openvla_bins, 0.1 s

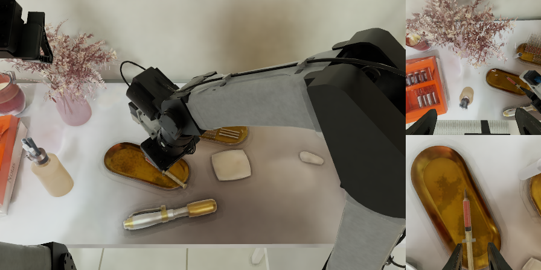R -84 45 616, -28 35 89, 70 -56 44, 31. L -281 -120 424, -2 18 98, 100 2 2, 92. Camera 573, 0 -62 -78

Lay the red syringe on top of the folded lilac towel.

128 128 128 128 128 128 83 128 128 128 128 128 128 255
